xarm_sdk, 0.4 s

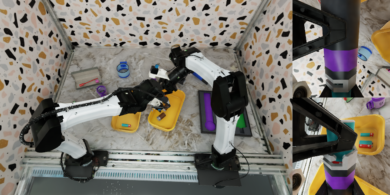R 288 -27 158, -35 69 -64, 91 10 -40, 35. L 299 31 199, 83 -8 -55, -36 68 -64, 26. Camera -136 0 842, 50 3 -87, 3 -100 -2
right.set_servo_cartesian([287.9, -26.8, 158.0, -147.9, -41.3, 73.5])
right.set_gripper_position(313)
left.set_servo_cartesian([299.0, 31.4, 199.5, -130.4, 32.2, -120.0])
left.set_gripper_position(231)

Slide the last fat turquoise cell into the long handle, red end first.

right.set_servo_cartesian([288.7, -25.5, 157.8, -147.6, -41.8, 73.1])
right.set_gripper_position(192)
left.set_servo_cartesian([298.9, 37.1, 201.6, -131.3, 32.2, -120.6])
left.set_gripper_position(396)
